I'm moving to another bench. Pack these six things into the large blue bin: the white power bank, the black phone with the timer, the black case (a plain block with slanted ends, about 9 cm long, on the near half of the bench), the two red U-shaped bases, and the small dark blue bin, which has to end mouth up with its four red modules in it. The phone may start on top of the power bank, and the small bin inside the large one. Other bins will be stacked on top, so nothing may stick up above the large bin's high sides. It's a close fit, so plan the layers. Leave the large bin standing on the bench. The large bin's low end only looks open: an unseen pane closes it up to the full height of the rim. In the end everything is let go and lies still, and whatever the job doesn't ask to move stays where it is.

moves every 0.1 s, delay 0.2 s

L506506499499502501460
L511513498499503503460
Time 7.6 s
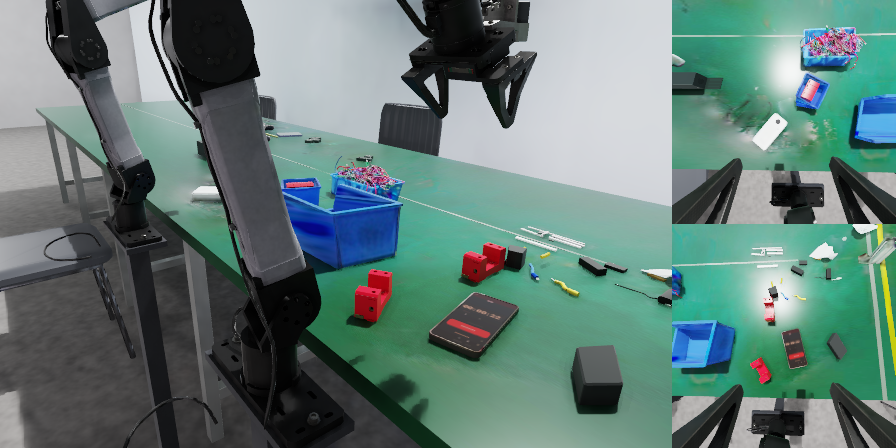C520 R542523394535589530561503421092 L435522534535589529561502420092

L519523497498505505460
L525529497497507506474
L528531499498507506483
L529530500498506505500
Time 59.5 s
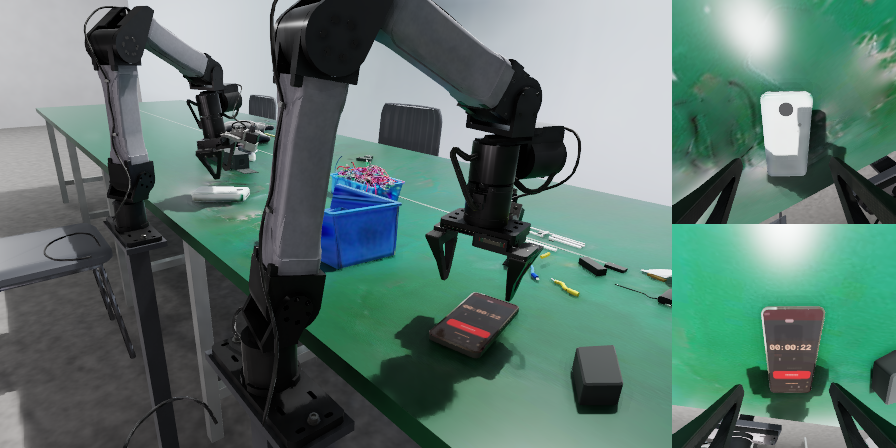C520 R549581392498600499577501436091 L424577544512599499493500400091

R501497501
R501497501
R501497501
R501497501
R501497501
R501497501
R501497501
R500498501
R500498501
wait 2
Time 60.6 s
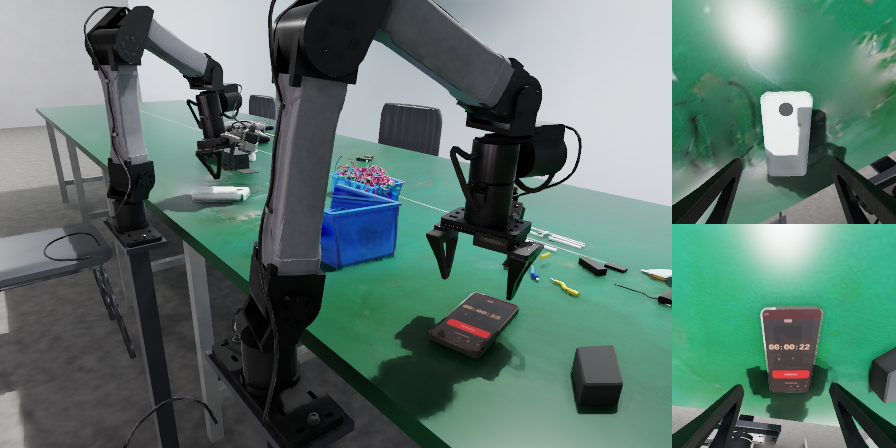C520 R549580392499600499577501436091 L424577544512599499493500400091

hold
R501506498
R501512496
R501518494500501500500
R500524492
R498527493
R498526495
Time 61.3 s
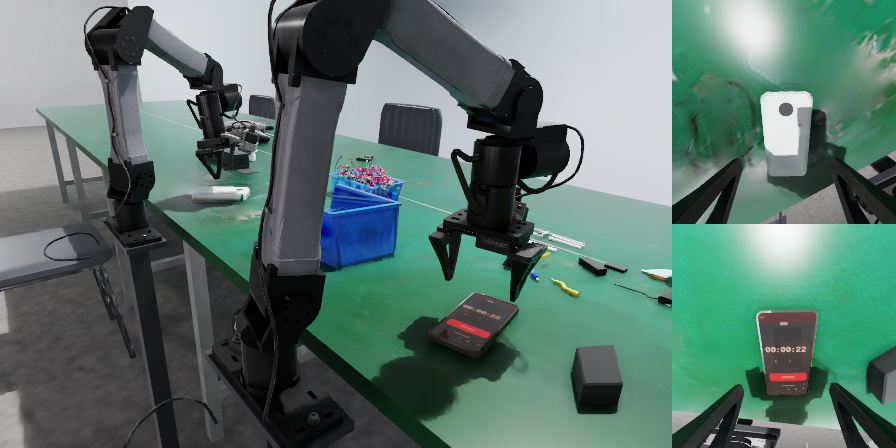C520 R550581392500600500576500435091 L424577544512599499493500400091

R498526497
R496526497
R496526497499499503500
R495526497499499504500
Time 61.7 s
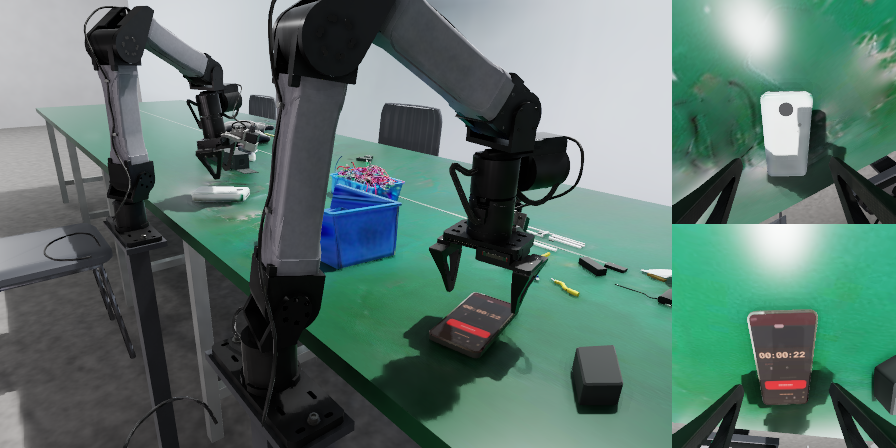C520 R551585391502600501576499435091 L424577544512599499493500400091

R495526497498500504500
R494526496498500505500
R493526496498499505500
R493526496498499505500
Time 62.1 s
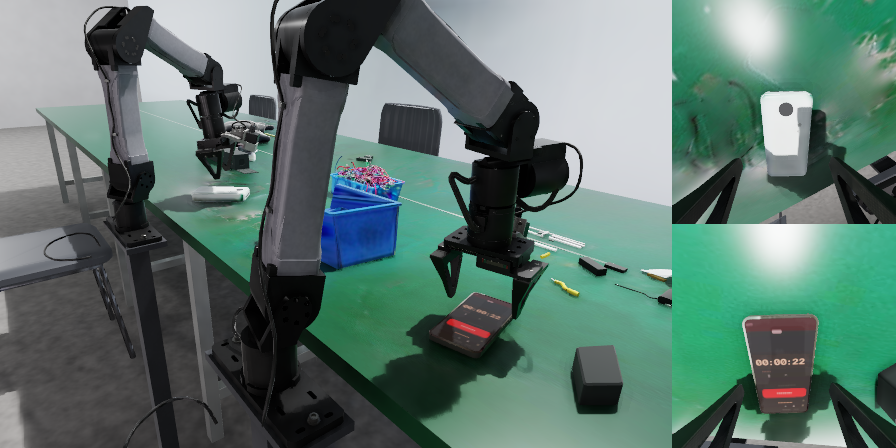C520 R551587391503600502576498435091 L424577544512599499493500400091

R492523496498499505500
R492521495498499505500
R492519495498499505500
R491519495498499505500
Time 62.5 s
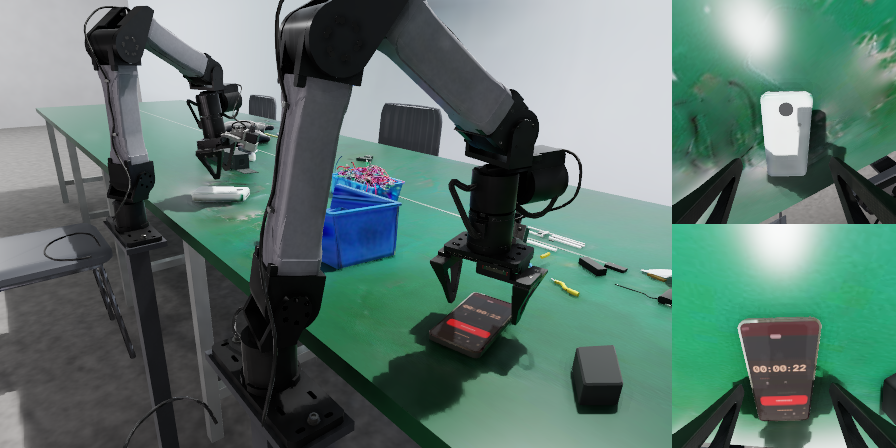C520 R551589391504600502576498435091 L424577544512599499493500400091

R491519495498500505500
R491518495498500506500
R492515496498500505500
R496508498
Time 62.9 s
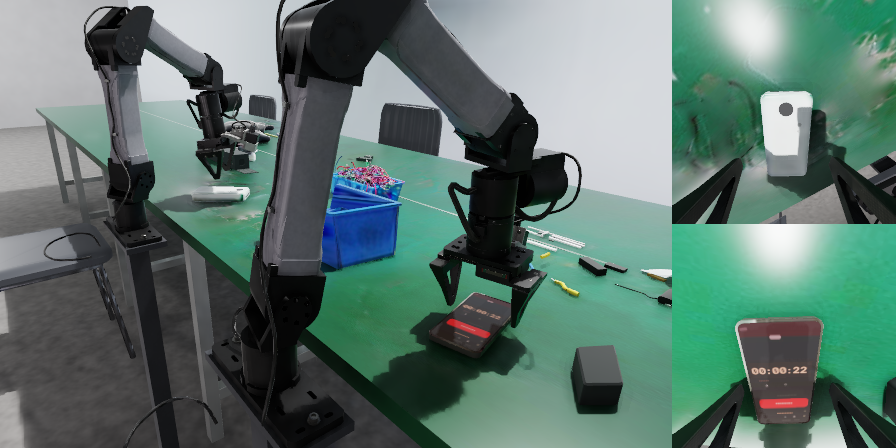C520 R551591391502600501576499435091 L424577544512599499493500400091

R498503500
hold
hold
hold
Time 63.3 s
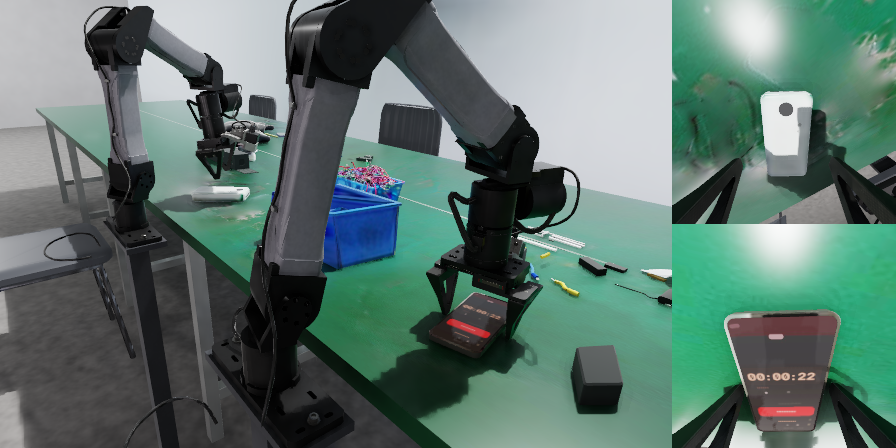C520 R550594390499600500576500435091 L424577544512599499493500400091

R499500500500499500460
R499500500500500500460
R500500500500500500460
R500500500500500500460
R500500500499500500460
